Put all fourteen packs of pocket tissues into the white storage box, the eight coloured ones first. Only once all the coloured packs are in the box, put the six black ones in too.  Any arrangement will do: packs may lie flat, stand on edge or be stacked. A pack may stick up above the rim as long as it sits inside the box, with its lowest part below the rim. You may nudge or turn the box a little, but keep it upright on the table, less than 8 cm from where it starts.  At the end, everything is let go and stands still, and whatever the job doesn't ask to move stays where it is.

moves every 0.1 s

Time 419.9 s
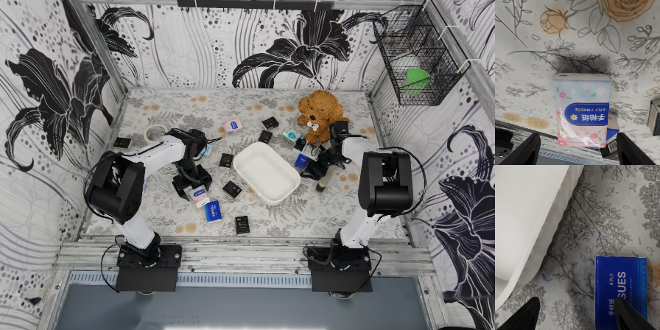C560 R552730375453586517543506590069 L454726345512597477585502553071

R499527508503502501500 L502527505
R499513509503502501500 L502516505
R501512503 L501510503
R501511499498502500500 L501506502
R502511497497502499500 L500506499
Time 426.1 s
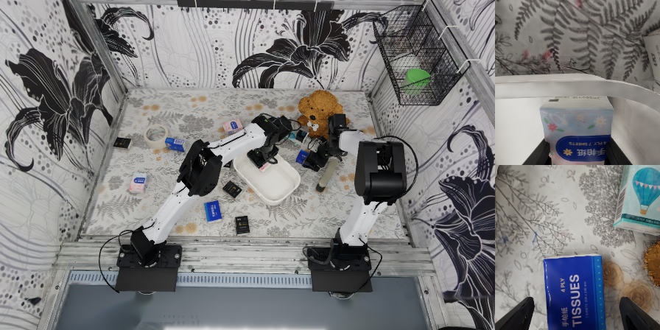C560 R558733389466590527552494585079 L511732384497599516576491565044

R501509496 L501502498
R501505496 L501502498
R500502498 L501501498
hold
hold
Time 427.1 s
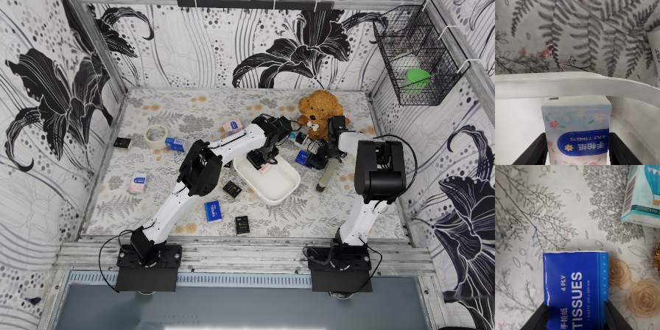C560 R558734388466590526552495585044 L511733384498599515576492564056

R500500500500500500493
R500500500500500500493
R500500500500500500493
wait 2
R499490500 L499488500
R499481499 L498478500501500500500
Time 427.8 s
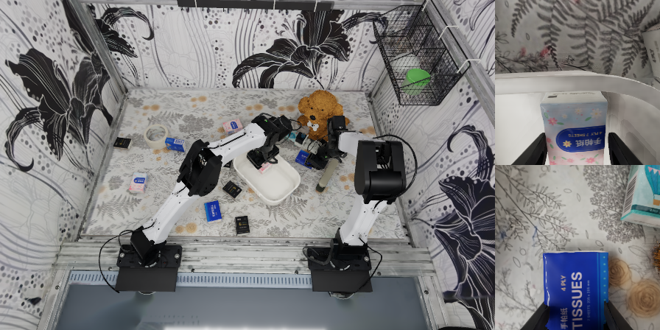C560 R558735388466591526552495585044 L511731384498599516576491564056

R495464497501498500490 L490459501501498499500
R492448497502497499490 L481445502502497498500
R484437494503501499504 L464437505501493499500
R476436489502506498500 L450430509501490498500
R467449478499512498490 L435436514500487498500
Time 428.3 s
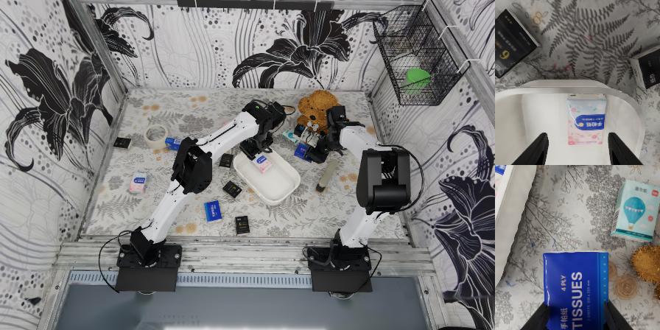C560 R553719386468591527551493585044 L502717387497599515571491569056

R465460472496519498490 L425448514498485500500
R461472468495524498504 L416468512496483502500
R459480466495527498500 L411485510493482504500
R458490464496527497500 L411497509493481504495
R459496464498527496500 L413499511495481502495
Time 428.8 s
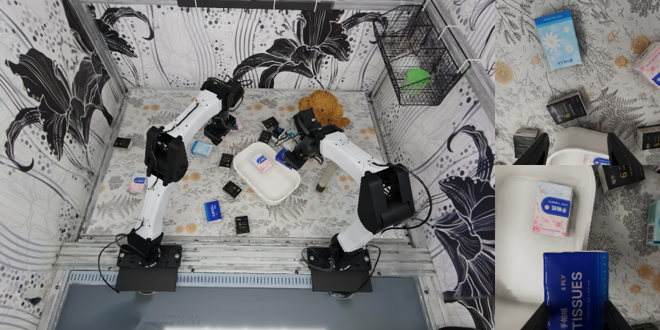C560 R534712373477594527566494575043 L468710395490599506551499586053

R470497473500521497500 L414500511497480502492
R480496482502514498500 L417499514500480501495
R494492494504511499500 L422501516503481501500
R501491500504508500500 L425505516504482501500
R501490501504506501500 L445506512505487501500
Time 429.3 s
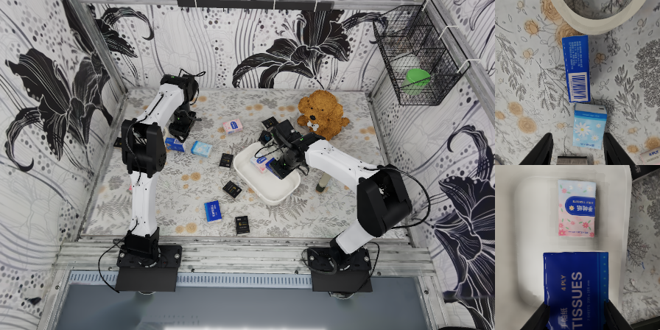C560 R526714366485595527573492567043 L435716401488599497523505597047

R500489501504504501500 L464506510506492501500
R499489501504503501500 L483502505505497501500
R499489501504502502500 L495496504505500501500
R499490501503501502500 L498492503504501501500
R499494501 L498491501504501502500
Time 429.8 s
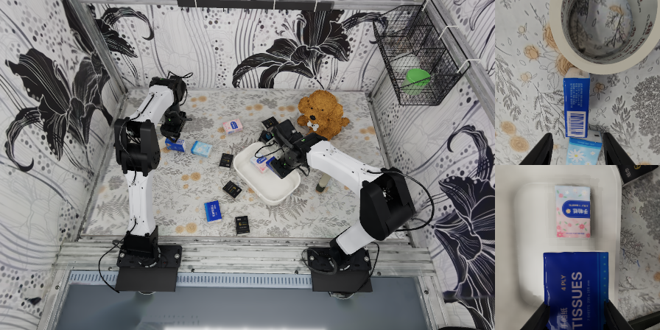C560 R527712367485594531575491565043 L428720403488599499518504598047

L497491500503500502500
L497491500503500502500
L498490500503500501500
L498491500
L499493500
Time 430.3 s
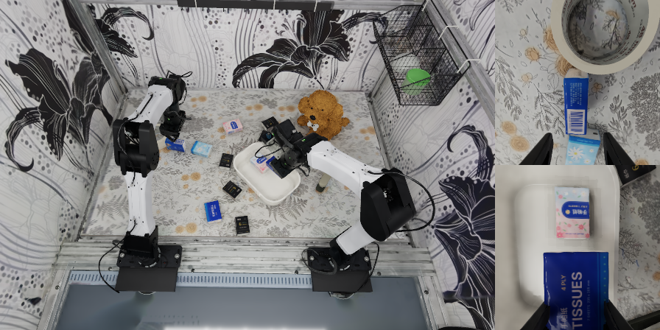C560 R527711367485594531575491565043 L428717403487599501518501598047

L499498500
hold
L500503499
hold
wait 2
R500508500 L499509499
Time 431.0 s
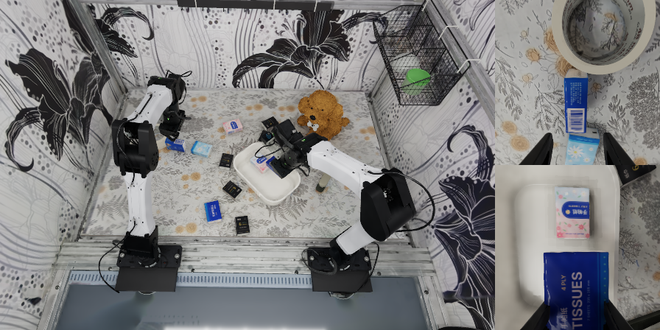C560 R526711367484594531575491565043 L428717403487599502518501598047

R499515500 L498517499
R499533500 L498525499
R499548499 L498528502
R498550501 L500524505
R497542503 L500518507
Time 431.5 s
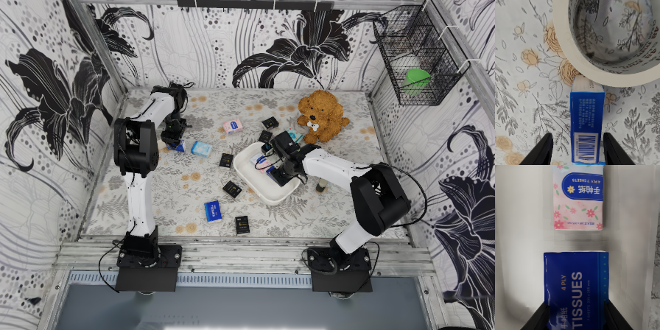C560 R527726365486595528575491566043 L427727401487599500518503598047

R495526507503500502500 L501510508
R495517508503501502500 L500507505
R496510506 L500506503
R498507503 L500505501
R500506500 L500504500
